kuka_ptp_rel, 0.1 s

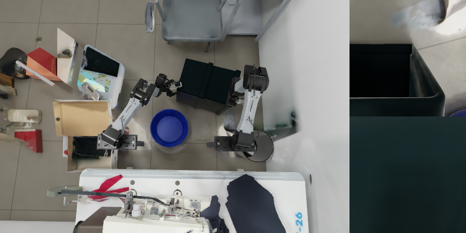R joints 154 199 121 29 39 40, -413 9 373, -18 79 -59, 98 19 -4, 70. L joints 171 163 68 4 12 96, -301 393 434, 4 21 -98, 97 -26 -1, 0. Camera 18 -6 1705, -16 0 -99, -2 100 0

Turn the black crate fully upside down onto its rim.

R: PTP_REL {A1 -0.11, A2 -0.26, A3 -0.44, A4 0.17, A5 -0.32, A6 -0.19}
R: GRIP(69.7)
L: PTP_REL {A1 0.32, A2 -0.08, A3 0.14, A4 -0.27, A5 0.19, A6 0.47}
L: GRIP(0.5)
